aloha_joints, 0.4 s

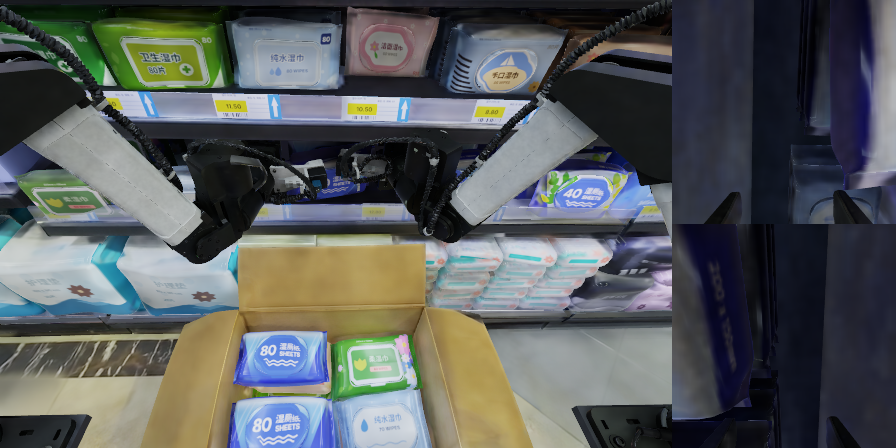R joints 39 131 63 67 27 -88, 485 -101 115, 98 22 -1, 2 -3 100, 50. L joints -43 125 54 71 -30 88, 444 102 125, 97 -22 0, -1 -3 -100, 51. Camera -73 2 431, 72 -2 -70, -2 -100 1
[-0.751, 2.190, 0.947, 1.243, -0.522, 1.541, 0.54, 0.686, 2.278, 1.097, 1.168, 0.464, -1.529, 0.53]

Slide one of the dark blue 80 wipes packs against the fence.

[-0.716, 2.252, 0.984, 1.211, -0.337, 1.558, 0.53, 0.655, 2.327, 1.128, 1.147, 0.228, -1.566, 0.53]
